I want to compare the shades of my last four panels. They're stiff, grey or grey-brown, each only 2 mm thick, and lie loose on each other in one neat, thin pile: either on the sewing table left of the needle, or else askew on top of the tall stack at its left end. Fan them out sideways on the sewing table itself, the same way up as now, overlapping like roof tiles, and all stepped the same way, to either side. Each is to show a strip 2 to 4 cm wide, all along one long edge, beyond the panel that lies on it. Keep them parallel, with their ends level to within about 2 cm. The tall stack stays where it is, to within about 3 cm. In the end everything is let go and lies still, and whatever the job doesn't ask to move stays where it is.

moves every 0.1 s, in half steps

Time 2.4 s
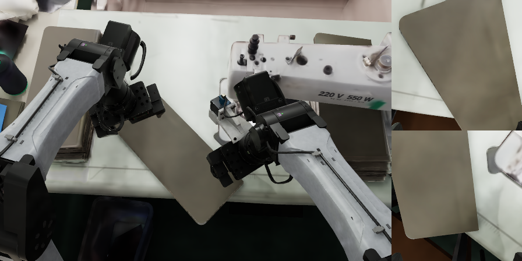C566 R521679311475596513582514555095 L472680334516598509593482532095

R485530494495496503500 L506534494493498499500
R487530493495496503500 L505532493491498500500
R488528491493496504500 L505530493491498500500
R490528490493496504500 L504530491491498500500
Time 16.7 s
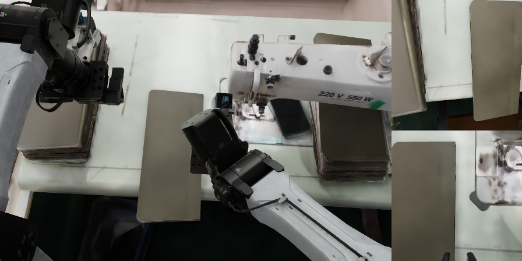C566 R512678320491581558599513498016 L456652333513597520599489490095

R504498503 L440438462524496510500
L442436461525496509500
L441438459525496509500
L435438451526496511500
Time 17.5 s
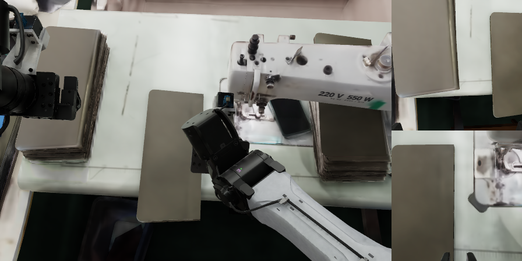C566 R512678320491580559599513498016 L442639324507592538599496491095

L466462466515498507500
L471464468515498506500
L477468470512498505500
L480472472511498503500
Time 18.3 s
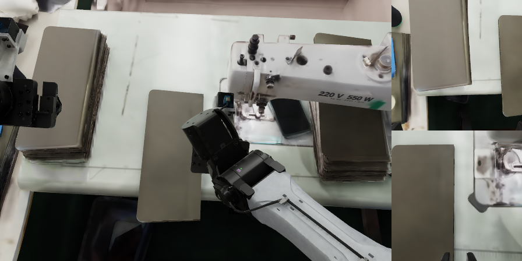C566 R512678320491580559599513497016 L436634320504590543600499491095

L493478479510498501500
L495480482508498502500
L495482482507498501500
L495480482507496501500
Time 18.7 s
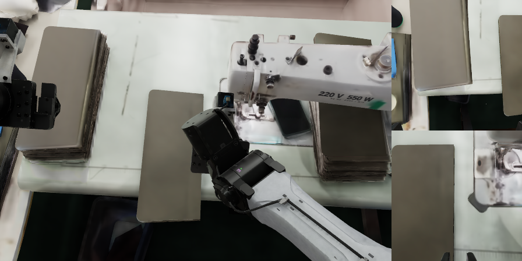C566 R512678320491580559599513497016 L436634320504590544600500490095

L495480482507496501500
L497482486507498501500
L497488490505498502500
L498496496
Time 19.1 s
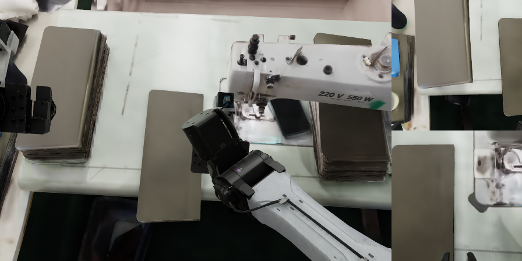C566 R512678320491580559599513497016 L435631318503588547600501491095

hold
L499504503
L499504503
L499504503
L499502503
hold
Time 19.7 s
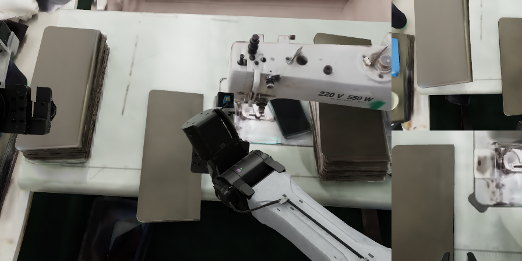C566 R512678320491580559599513498016 L435632317504588547600500491095

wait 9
R501530506504494500500
R500558513508486502500
R499560514510486501500
R492562523514480504500
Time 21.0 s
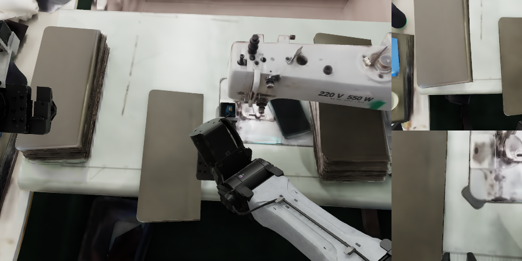C566 R514688320490581557599511501016 L435632318504589546600500491095

R481548536523476508500
R482538535524480510500
R482536535521480509500
R478522535524480510500
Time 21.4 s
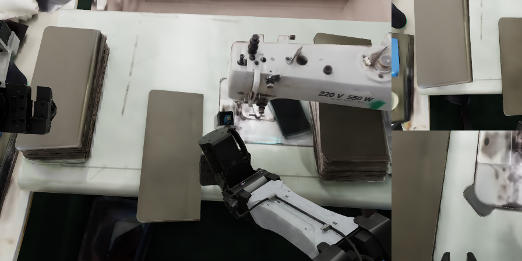C566 R514698322484579560599513509016 L435632318504588546600500491095

R478520535524480510500
R483518527521482509500
R483508523518486508500
R484496520515490507500
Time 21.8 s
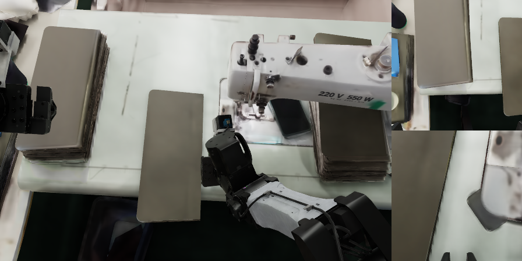C566 R514704324478575562598515516016 L435632318504588547600501491095

R485492518515492506500
R489496513511494503500
R492502507508496502500
R496506505
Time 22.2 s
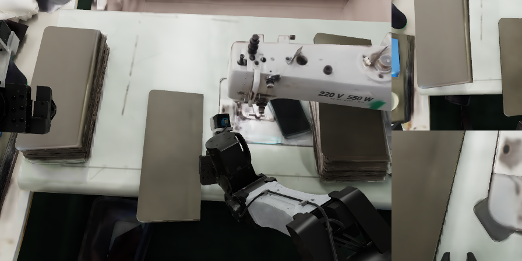C566 R512704326476573564597516518016 L435631318504588547600501491095

R496506502
R496506502
R496506502
R498510501
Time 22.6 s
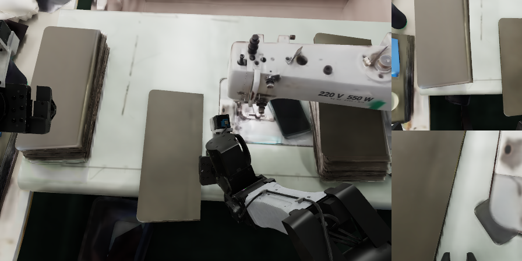C566 R512705326476572565597516518016 L435631318504588547600501491095

R499516498
R500516496
R502516492
R503516489
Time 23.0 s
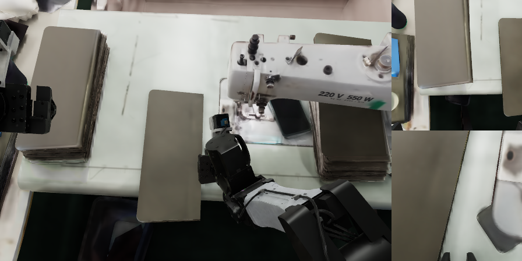C566 R511705327475570567597517519016 L435631318504588547600501492095

R505516488495498496500
R505516488495498496500
R505516488495498496500
R505516488495498496500
R505516488494498497500
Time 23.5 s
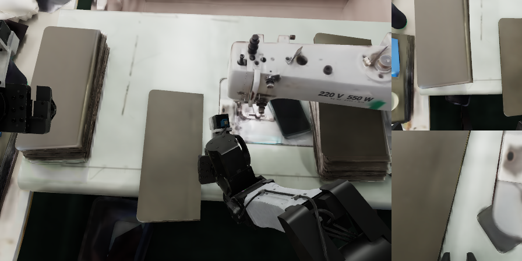C566 R511705327474569567597517520016 L435631318504588547600501492095

R505516488494498497500
R505514488494500497500
R506514490494500497500
R506514490494500497500
R506514490495500498500
R504512491
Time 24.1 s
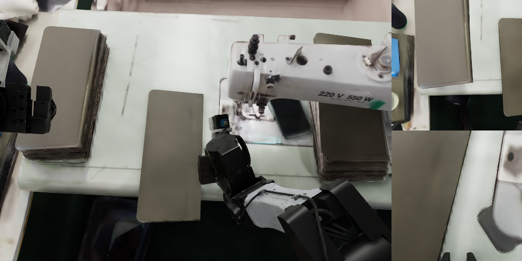C566 R511705327474569568597517520016 L435631318504588547600501492095

R498506492
R492502493
R484502495
R477502496495502498500
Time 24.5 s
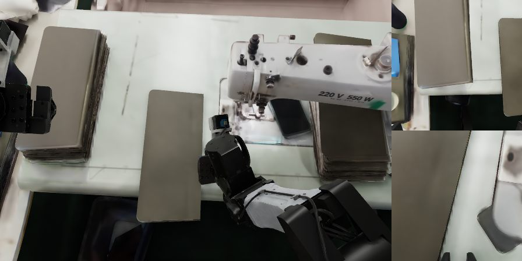C566 R511705328475569568597516520016 L435631318504588547600501492095

R473502497
R469502497
R470502496
R469500497495502503500
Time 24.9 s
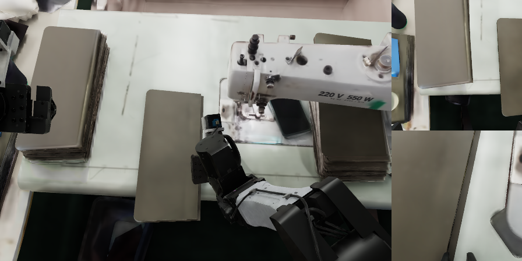C566 R508705328476570568597514519016 L435631318504588547600501492095

R469500497496500505500
R470502496494500506500
R473502497496500505500
R472500495496500505500
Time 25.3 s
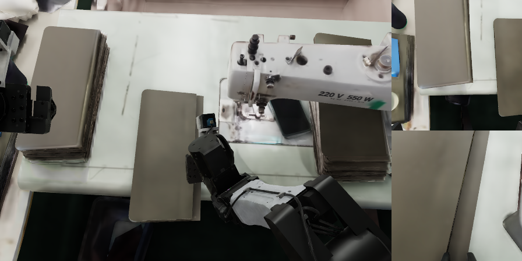C566 R505705328476570568597514519016 L435631318504588547600501492095

R470500496496500505500
R472500495496500505500
R475500496494500506500
R481502494496500505500
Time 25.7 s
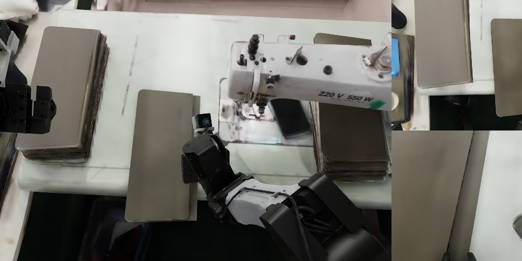C566 R503705328476570568597514519016 L435631318504588547600501492095

R484502495496500505500
R484500495496500505500
R484500495496500505500
R484502495496500505500
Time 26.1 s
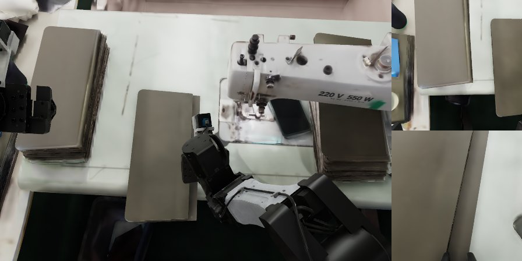C566 R503705328477570568597514518016 L435631318504588547600501492095

R484502495496498505500
R484500495496498505500
R484500495496498505500
R484502495496498505500
R484502495496498505500
R484502495496498505500
R502498495496498505500
R519496492496498505500
R517478493496498505500
R510462490496498505500
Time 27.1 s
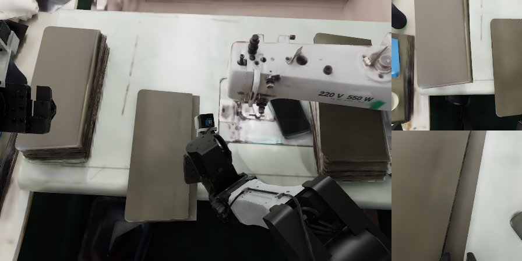C566 R504705327475571566597516519016 L435631318503588547600501492095

R505452493
R497442499
R492438511506500506500
R488436520511500508500
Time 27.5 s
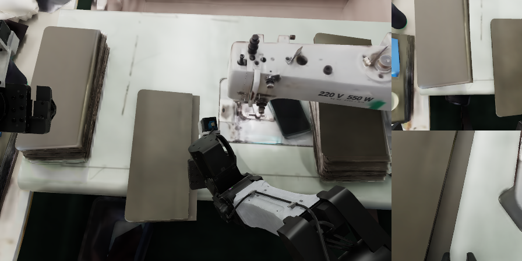C566 R507705322478577560597513518016 L435631318503588547600501492095

R478440530508510507485
R474446535505518504485
R471448539502524504500
R473460538499528503500
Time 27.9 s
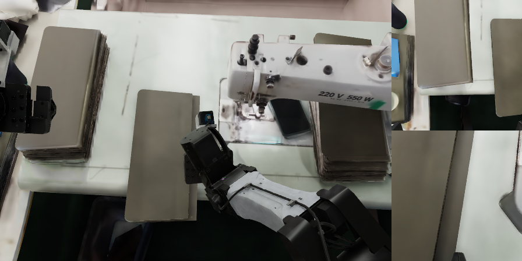C566 R505703324483580557598512513000 L435631318503588547600501492095

R480474529496530500500
R483478527495532498500
R485472527500526500500
R487464526506520503500
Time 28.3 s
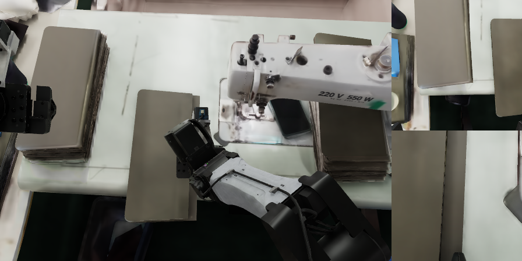C566 R504705325493586551600508501000 L435631318503588547600501492095

R490464524510514506500
R488464525513510507500
R485464527513508507500
R485464527515506506500
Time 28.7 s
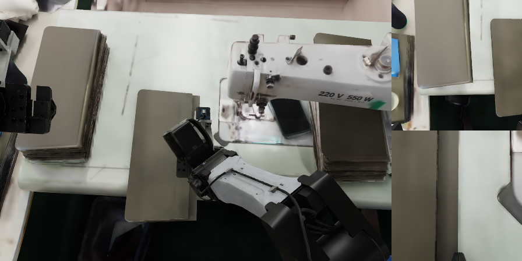C566 R505705325495586551600507498000 L435631318503588547600501492095

R484464525515504506500
R486470521513502507500
R489476517510502506500
R490480515508500507500
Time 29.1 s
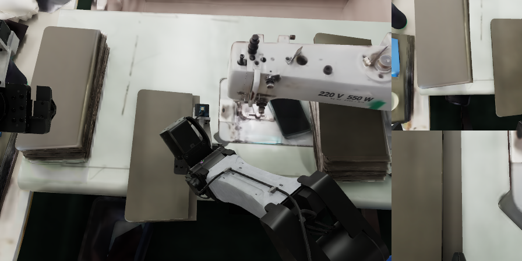C566 R504703327495584553600508497000 L435631318503588547600501492095

R491482512507500505500
R495486507505500504500
R497488504
R498490501
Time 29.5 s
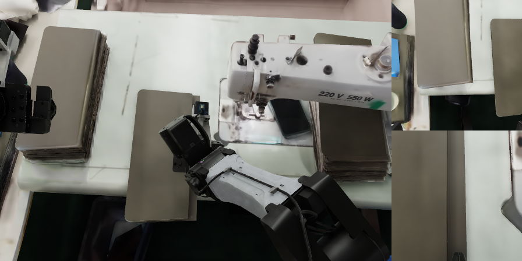C566 R503701328494583555600509497000 L435631318503588547600501492095

R498492501
hold
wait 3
R497508499
R496514500
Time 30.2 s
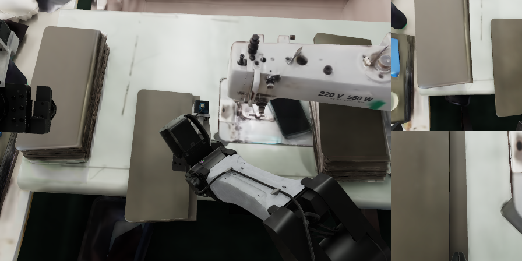C566 R503700328493583556599510497000 L435631318503588547600501492095

R497518499
R497522499
R500528496
R501532493
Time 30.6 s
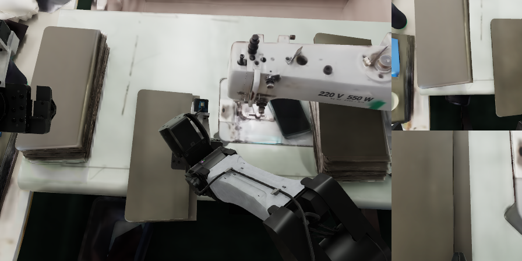C566 R502699329492581558599512497000 L435631318503588547600501492095

R502538492495498496500
R505542488493498495500
R507548487492498493500
R507550485492498493500
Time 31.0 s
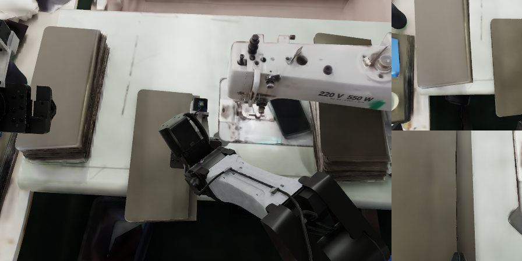C566 R501700330491581559599513497000 L435631318503588547600501492095

R509552484492498493500
R509552484492498493500
R509548484492498493500
R509544484492498493500
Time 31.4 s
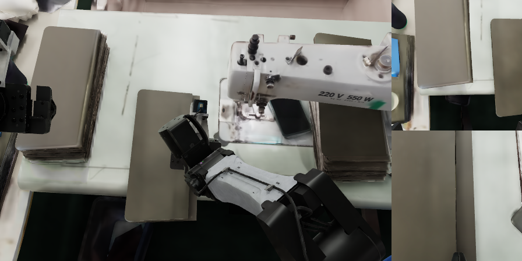C566 R501702330491580559599513497000 L435631318503588547600501492095

R511540483492498493500
R511540483492498493500
R509536484492498493500
R506520490495498496500
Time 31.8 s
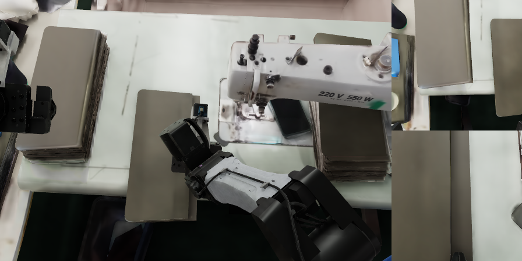C566 R502705329492581558599512497000 L435631318503588547600501492095

R504514491495500496500
R506514490494500497500
R506514490494500497500
R506514490494498497500
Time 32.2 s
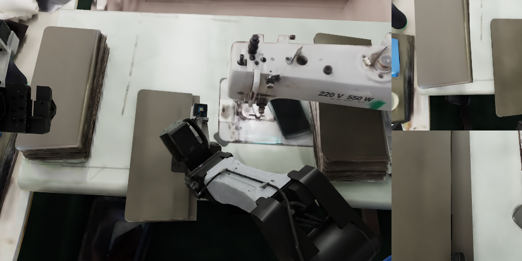C566 R502705329492581558599512497000 L435631318503588547600501492095

R506514490494498497500
R497512490494500497514
R491512491494500497506
R491510491494500497506
R495510491494500497500
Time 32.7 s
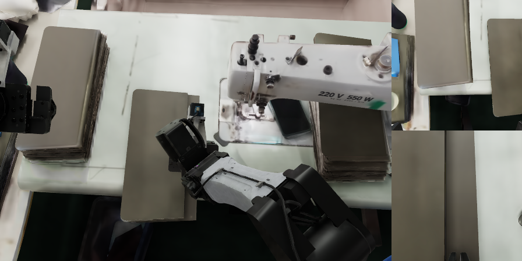C566 R500705330493580559599511497006 L435631318503588547600501492095

R496510489494500501505
R496510489493500504500
R493510488492500507507
R493510488492500507506
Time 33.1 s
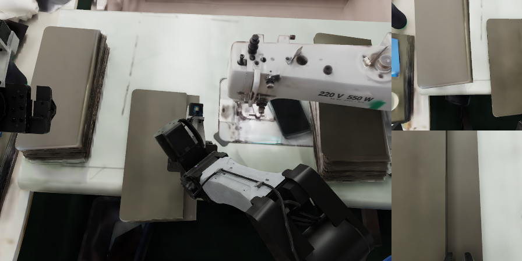C566 R500705330492580559599512497013 L435631318503588547600501492095

R493510488492500502508
R493510488492500498505
R492510489493500495509
R492510489493500495507
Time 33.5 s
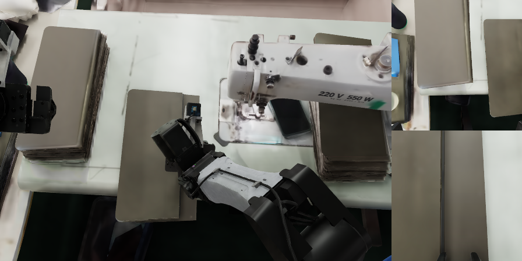C566 R498704330492580560599511497023 L435631318503588547600501492095

R492510489493500495509
R493510488491502496506
R494510489491502496505
R498510488492502498500
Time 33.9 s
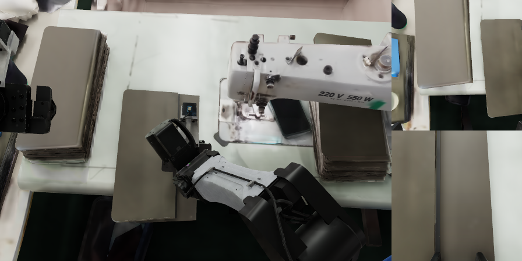C566 R497704330495580559600509497031 L435631318503588547600501492095

R498510488493500499500
R498510488491500500500
R498510488491500500500
R498510488491500500500
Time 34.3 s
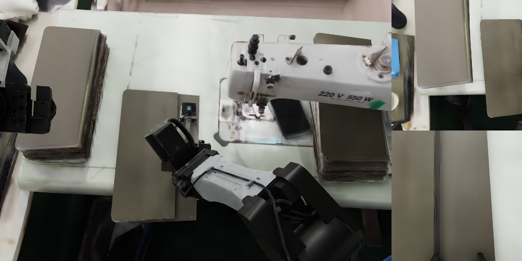C566 R497704330495580559600508497031 L435631318503588547600501492095

R499510489494500501500
R498510488494500501500
R498510488494500501500
R499510489494500501500
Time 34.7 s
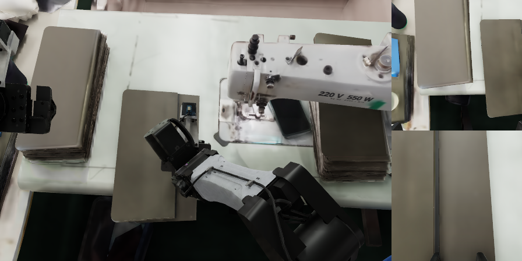C566 R497704330495580559600509496031 L435631318503588547600501492095

R499510489493500499500
R499510489493500499500
R500510488494498501500 L512518509503496496500
R505510488495498503500 L523534517504492495500
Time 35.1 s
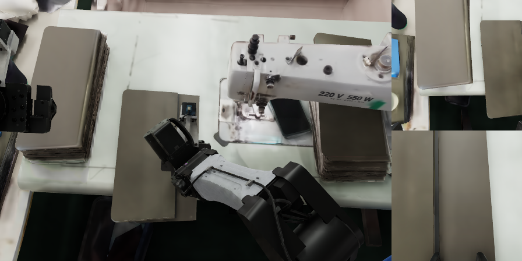C566 R497704330495581559600508496031 L436633318504588547600500492095

R508510489493498504492 L538556527505488493492
R509510488494498506492 L545560532510484492492
R509510488494498506495 L541552537514480492495
R508510486494496506494 L539550542516476491494
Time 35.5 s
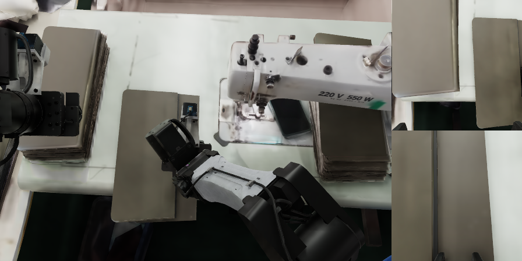C566 R497705330495580560599509496023 L444644321505589546600497496086

R509508484491496505494 L537548546518474490494
R509510484491496505500 L536548544518476490500
R507510485491496505494 L537550543518476490494
R509510484491496505494 L538550545518476490495
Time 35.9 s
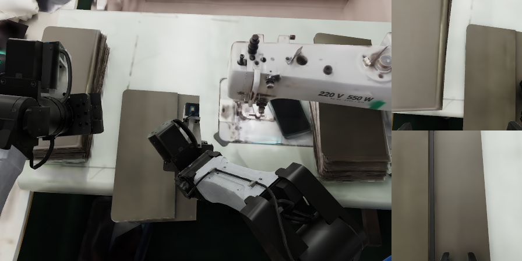C566 R498705330495580560599510495015 L451654326504587550600493504078

R509508484492494507500 L536546544518476490500
R509508484492494507500 L535552547516476491495
R509510484491494505500 L536562549516476491495
R511510483490494503500 L534564545512478493500
